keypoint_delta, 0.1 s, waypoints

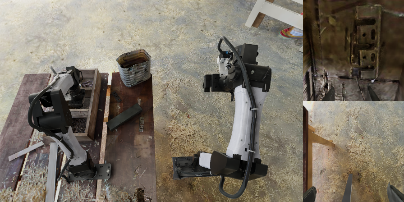R 266 565 379, -2 88 48, 100 1 2, 92. L -397 835 421, -17 98 -8, -6 7 100, 38. Camera 866, 0 88 47, 100 0 0

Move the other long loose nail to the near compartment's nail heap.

R500500500500499500500499500 L499488496501493531502508522
